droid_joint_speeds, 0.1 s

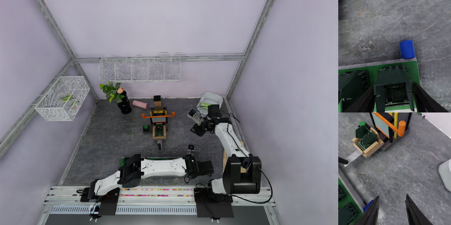R joints 1 82 62 -43 -28 -41, 335 -221 168, 41 48 -78, 76 -65 -1, 41. L joints -82 140 125 -68 -30 -72, 156 -178 59, 51 -2 -86, -12 -99 -5, 64. Camera -128 -87 884, 63 2 -77, 1 -100 -2

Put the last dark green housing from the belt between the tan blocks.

[0.00, 0.00, 0.00, 0.00, 0.00, 0.00, 0.54, -0.01, 0.01, -0.01, -0.01, -0.04, -0.01, 0.30]
